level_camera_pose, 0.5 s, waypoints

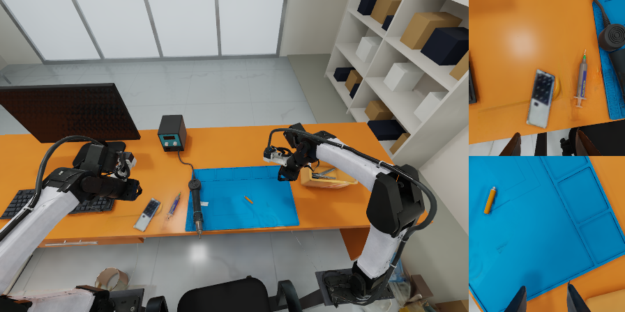R 179 681 473, -29 94 16, 42 -2 91, 33. L -350 608 364, 6 90 44, 99 -1 -12, 44. Camera 806, -1 76 65, 100 1 0
R545670368471594516542498591033 L412652341506590544599499488044

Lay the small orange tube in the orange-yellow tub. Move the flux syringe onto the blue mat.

R514685357476593526572499570034 L434684350508592539597501478044
